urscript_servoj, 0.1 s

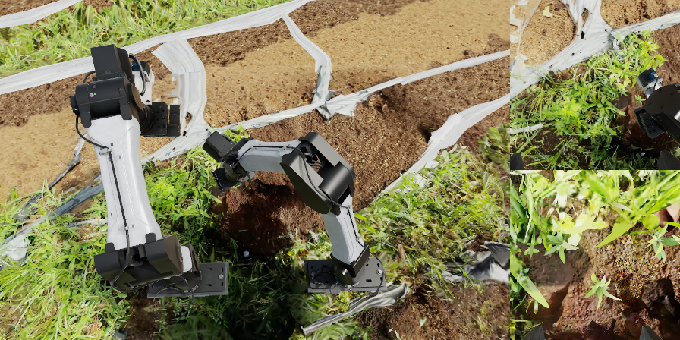R joints 48 118 75 -33 7 22, 298 94 361, 25 11 -96, 42 -91 1, 67. L joints 13 77 99 -84 7 11, 276 252 674, 49 -2 -87, -1 -100 1, 95. Camera -162 44 1237, 49 -2 -87, -3 -100 1
servoj([0.8410, 2.0553, 1.3143, -0.5757, 0.1177, 0.3820]) # right
rq_move(74) # right
servoj([0.2257, 1.3360, 1.7195, -1.4593, 0.1259, 0.1944]) # left
rq_move(0) # left

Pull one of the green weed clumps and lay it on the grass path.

servoj([0.8106, 2.1938, 1.4416, -0.6955, 0.0574, 0.3609]) # right
rq_move(76) # right
